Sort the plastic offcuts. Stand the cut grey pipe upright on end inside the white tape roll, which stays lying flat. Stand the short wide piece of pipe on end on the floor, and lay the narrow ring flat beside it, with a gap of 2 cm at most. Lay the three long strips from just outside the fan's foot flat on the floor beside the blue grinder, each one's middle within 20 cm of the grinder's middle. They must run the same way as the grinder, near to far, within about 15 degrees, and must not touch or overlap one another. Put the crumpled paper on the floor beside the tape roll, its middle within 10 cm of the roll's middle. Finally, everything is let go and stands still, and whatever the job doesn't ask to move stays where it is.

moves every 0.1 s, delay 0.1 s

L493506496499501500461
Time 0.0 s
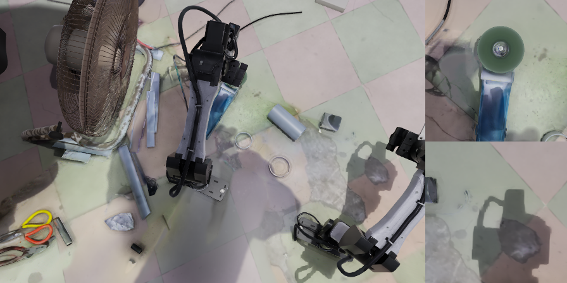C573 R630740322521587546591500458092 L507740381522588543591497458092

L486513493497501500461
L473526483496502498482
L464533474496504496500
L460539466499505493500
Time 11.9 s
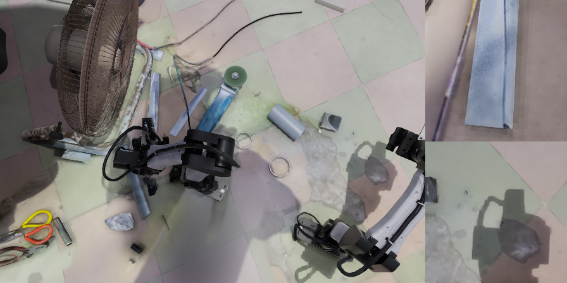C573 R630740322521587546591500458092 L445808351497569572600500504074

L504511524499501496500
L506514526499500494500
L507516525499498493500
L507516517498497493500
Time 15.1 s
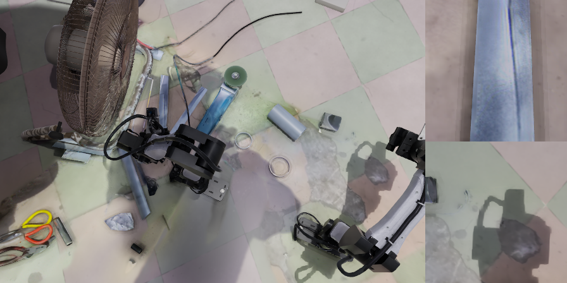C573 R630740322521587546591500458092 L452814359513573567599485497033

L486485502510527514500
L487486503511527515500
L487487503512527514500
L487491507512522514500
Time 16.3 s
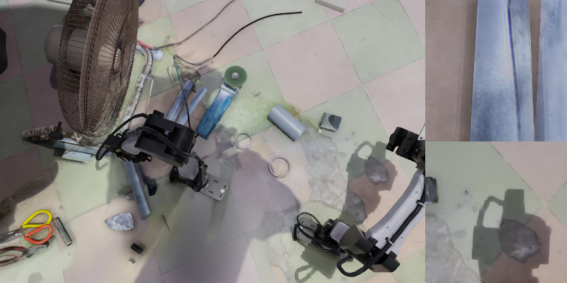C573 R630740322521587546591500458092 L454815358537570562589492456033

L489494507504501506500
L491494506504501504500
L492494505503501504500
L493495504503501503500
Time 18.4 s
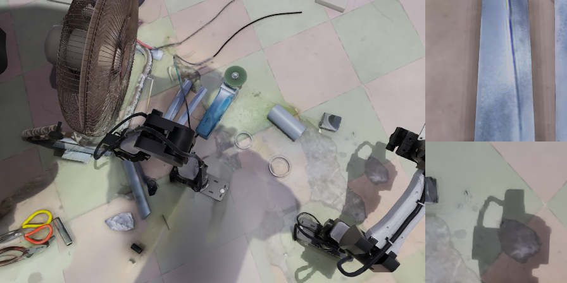C573 R630740322521587546591500458092 L452814360534568564589498454045

L490483483497497501500
L482482470493489503500
L480485459487483505500
L487494445480476500500
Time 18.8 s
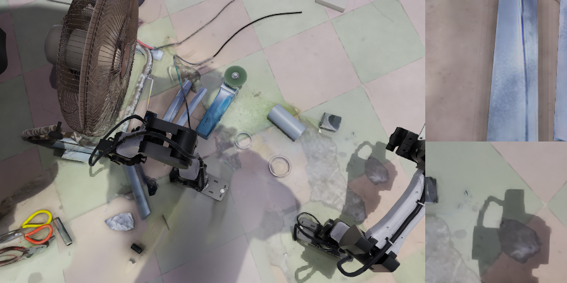C573 R630740322521587546591500458092 L448808355529570566593497462045

L489500438475470496500
L491504435474465491500
L493505435474462487500
L494504438476461484500
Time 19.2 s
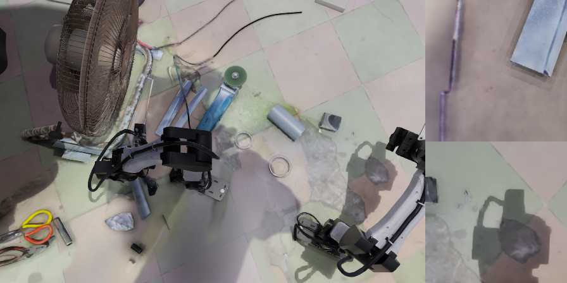C573 R630740322521587546591500458092 L441806337509581558600492495045

L493502440477460483500
L493500442478459482539
L494499444479457482539
L494499446481456482517
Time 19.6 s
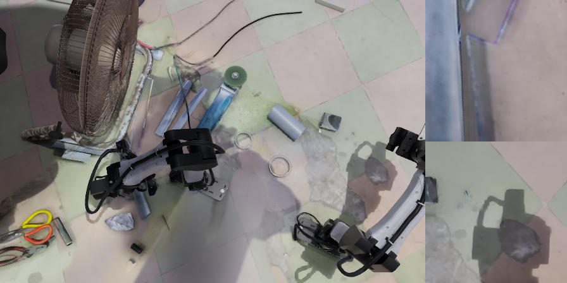C573 R630740322521587546591500458092 L435804320499591542591484537074

L496500447482455481500
L496499448483453482500
L496499448483452483500
L496500447484452484500
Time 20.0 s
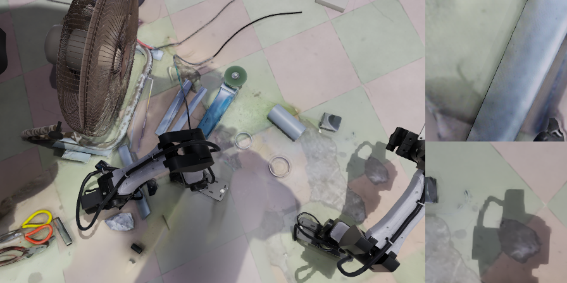C573 R630740322521587546591500458092 L429802305495596527564483575083

L497501446484451485500
L499504447485452487500
L501504447485453488500
L504505457488462489500
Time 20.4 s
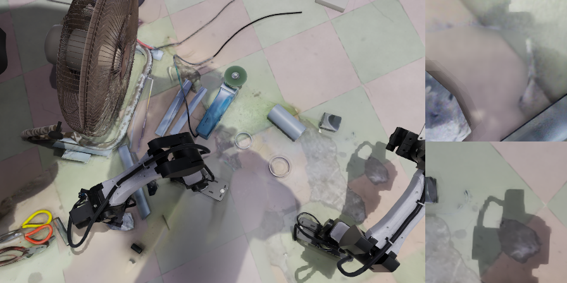C573 R630740322521587546591500458092 L424801290495599512523489597083

L505505465490470491500
L508505478493481493500
L510504485494488494500
L510504490495493494500
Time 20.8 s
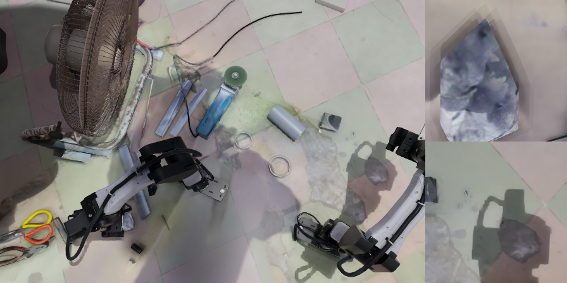C573 R630740322521587546591500458092 L422802281498600505496495600083

L510504492496495495500
L509503492496496495500
L509504493497497495500
L508503494498497496500
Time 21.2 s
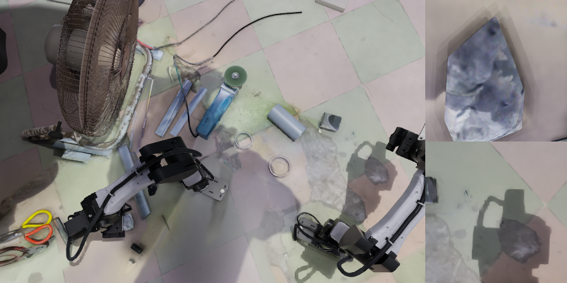C573 R630740322521587546591500458092 L422802281498600504494496600083

L507503496499498497500
L505501499
L503501501
L502501501
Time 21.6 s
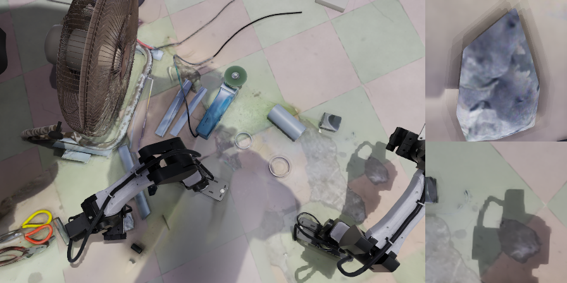C573 R630740322521587545591500458092 L424802279500600501491499600083

L501501502
L501501502
L501501501
L501501501
L501501502
L501501501
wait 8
L501506501
L500511500500501499500
L500523500
L497531499500502499500
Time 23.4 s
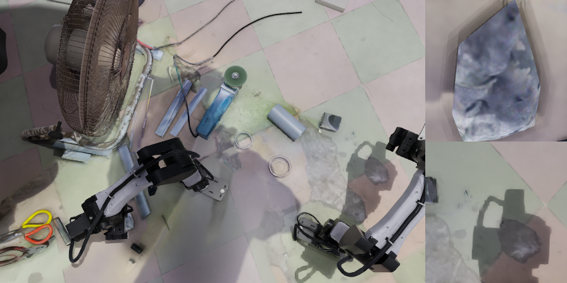C573 R630740322521587545591500458092 L424805279502600502491499600083

L499531500
L500527501500503499500
L499517501499503500500
L499511501
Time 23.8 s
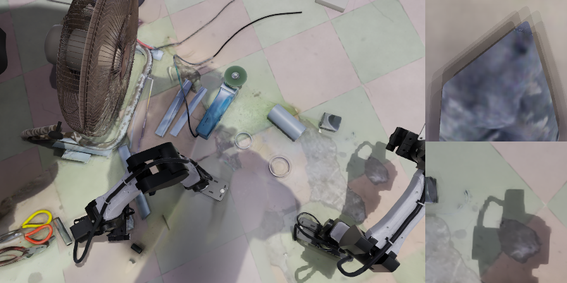C573 R630740322521587545591500458092 L424815279503600502491498600083

L498505500
L498502500
L498501500499503501495
L498501500499502501495
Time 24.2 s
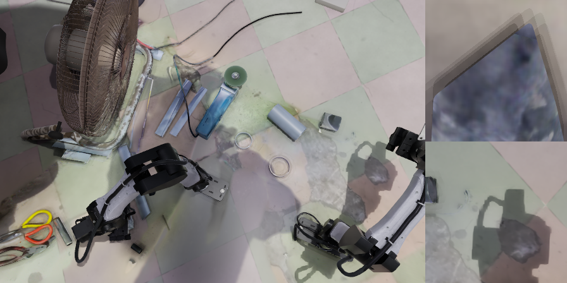C573 R630740322521587545591500458092 L424817279503600502491498600083

L498500500499502501493
L497500500499502501493
L498500500499502501493
L498500500500502501493
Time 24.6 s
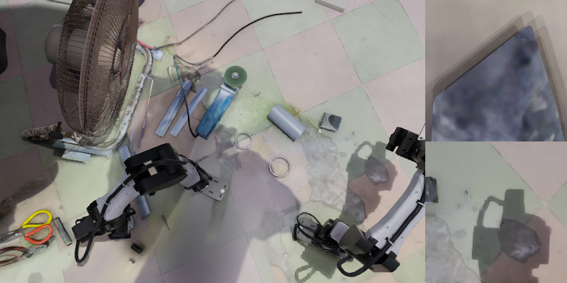C573 R630740322521587545591500458092 L424817279503600502492498600072

L499499500500501500493
L499499500500501500493
L499499500500500500493
L499499500500500500493
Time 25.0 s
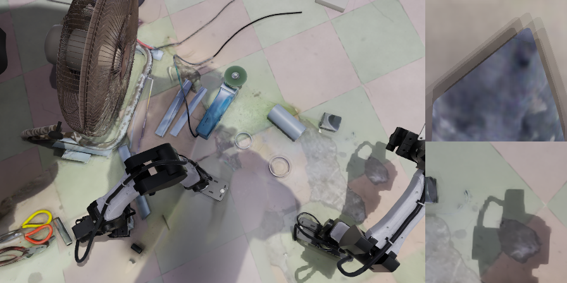C573 R630740322521587545591500458092 L424817279503600502493498600062

L499499500500500500493
L499499500500500500493
L499499499500500500493
L499499499500500500493
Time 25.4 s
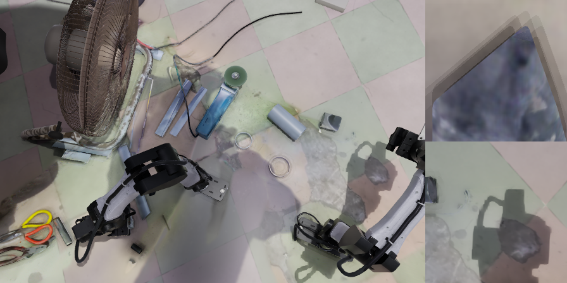C573 R630740322521587545591500458092 L424817279503600502493498600054

L499499499500500500495
L499499499500500501495
L498499499500500501506
hold
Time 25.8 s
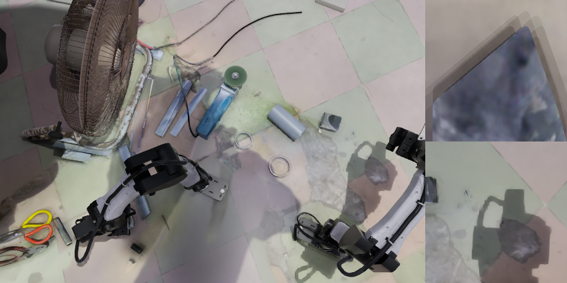C573 R630740322521587545591500458092 L424817279503600502493498600054

L499493500
L498488500
L499474503498504501500
L498462506496509503500
L503456514492521505500
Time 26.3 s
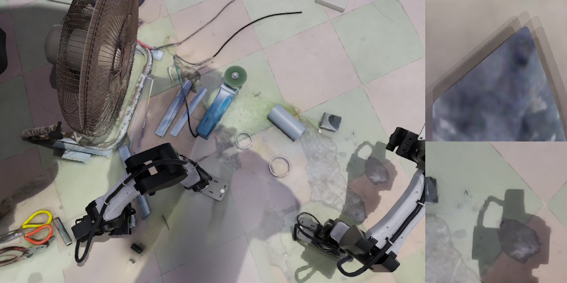C573 R630740322521587545591500458092 L426814280507600504495497600054

L506455521489531506500
L516461527487540504500
L526471530487544501500
L530479528487545499500
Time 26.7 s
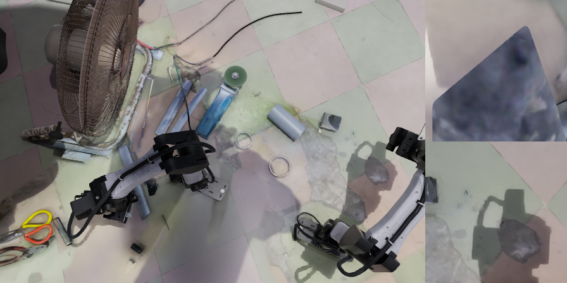C573 R630740322521587545591500458092 L428799288500600492527507596054

L529482526486546499500
L527485524486546499500
L526487523487546499500
L522490523488546499500
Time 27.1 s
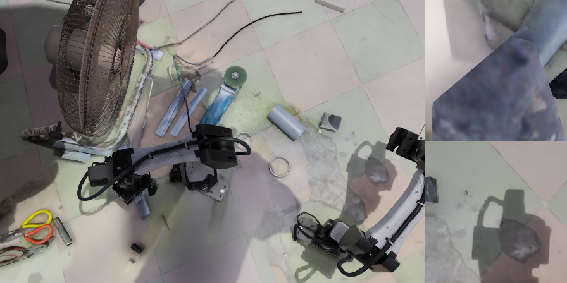C573 R630740322521587545591500458092 L437792299492598481569519570054

L519491525489547499500
L516493528490547500500
L514493530492546500500
L514494534494546500500
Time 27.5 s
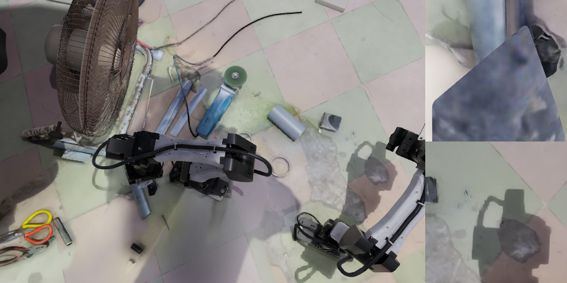C573 R630740322521587545591500458092 L443787309480596479594525523054

L514494537496545499500
L517494542498545498500
L519493545500545498500
L524491548503544497500
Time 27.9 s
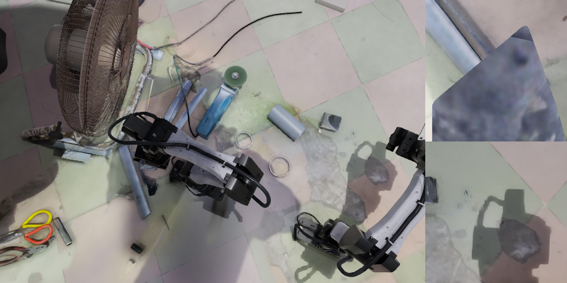C573 R630740322521587545591500458092 L448785322472595488593524472054

L528489549505544495500
L537491548506543492500
L544493546505543490500
L552496539503543488500
